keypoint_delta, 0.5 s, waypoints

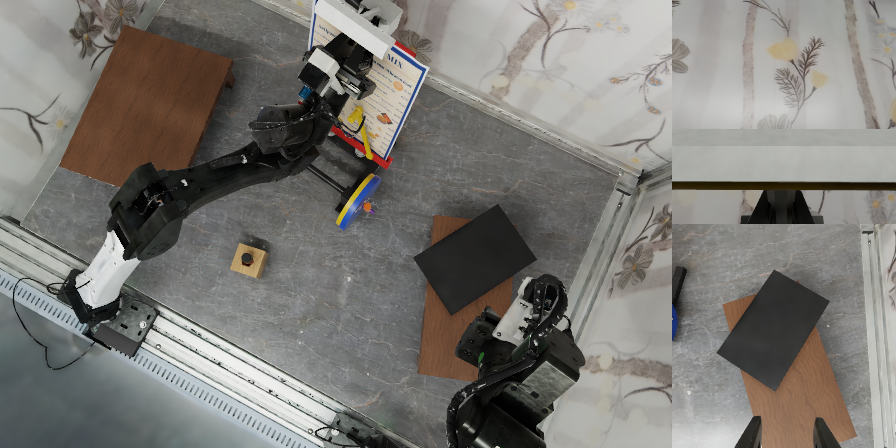R 233 729 -11, 25 82 52, 90 0 -44, 32. L 40 604 389, 46 -66 59, 80 2 -60, 14. Camera 1022, -1 98 18, 100 1 0

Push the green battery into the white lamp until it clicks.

R500500500504500498496500502 L504524506498517517520517500
